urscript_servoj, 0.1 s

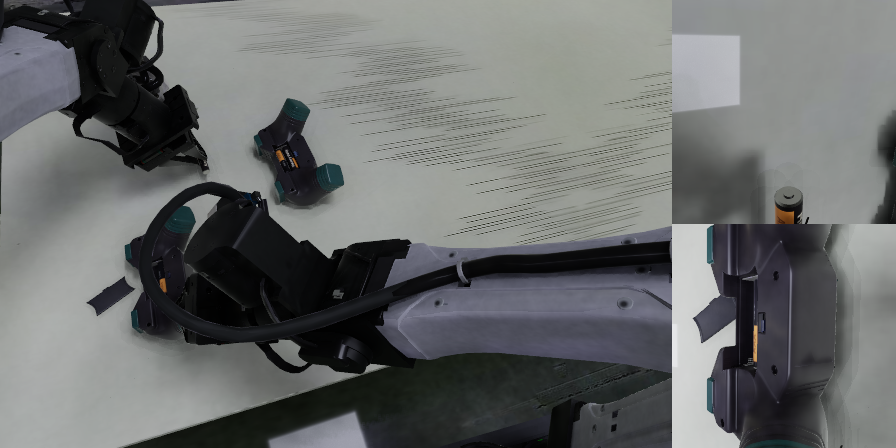R joints 53 97 49 -3 0 57, 246 23 60, 37 51 -77, 6 -84 -54, 37. L joints -26 144 124 -50 24 -38, 475 3 34, 11 -49 -86, 12 -86 50, 8. Camera 56 -9 562, 46 -24 -86, -25 -96 14
servoj([0.9305, 1.6848, 0.8531, -0.0597, 0.0004, 0.9884]) # right
rq_move(151) # right
servoj([-0.4511, 2.5193, 2.1566, -0.8719, 0.4192, -0.6703]) # left
rq_move(232) # left

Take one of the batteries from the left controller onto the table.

rq_move(170) # right
servoj([-0.4425, 2.5352, 2.1293, -0.8751, 0.4352, -0.6759]) # left
rq_move(255) # left
